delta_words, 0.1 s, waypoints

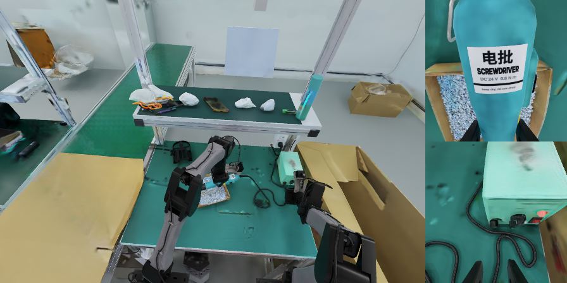R 383 783 451, 4 63 77, 100 1 -5, 26. L 47 776 485, 3 100 -4, 25 -5 -97, 37. Camera 858, 2 72 69, 100 -3 0

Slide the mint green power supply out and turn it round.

R right 1 cw 1 open 1 L left 23 up 67 near 8 tipaway 3 close 37
